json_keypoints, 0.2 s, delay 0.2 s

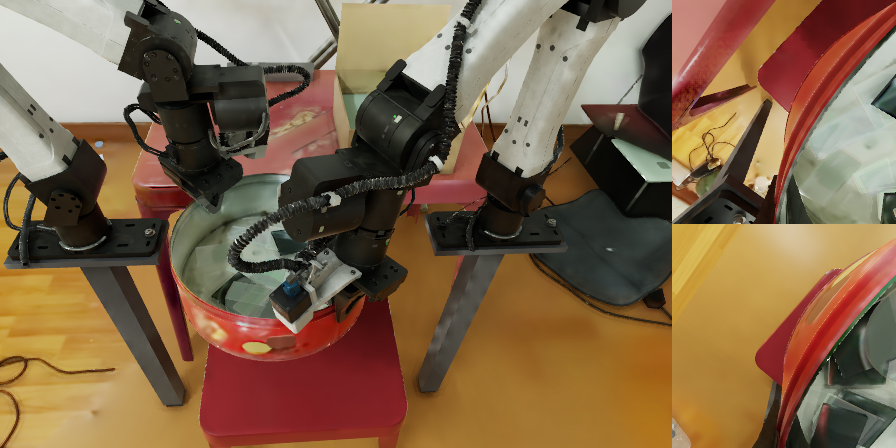R -166 -47 57, -20 18 -96, 75 66 -3, 3. L 25 127 62, 9 -3 -100, -70 -72 -4, 4. Camera -457 0 516, 69 -8 -72, -7 -100 4
{"right": {"points": [-142.6, -69.4, 173.0, -174.9, -54.9, 57.7, -157.7, -39.7, 57.1]}, "left": {"points": [13.3, 131.2, 181.3, 16.2, 118.7, 61.4, 33.0, 136.0, 62.5]}}

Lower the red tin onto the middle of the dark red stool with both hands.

{"right": {"points": [-151.9, -94.4, 121.3, -179.2, -82.0, 4.7, -165.5, -67.4, 4.8]}, "left": {"points": [-12.0, 107.5, 124.6, 0.1, 78.4, 8.4, 12.0, 94.4, 7.3]}}
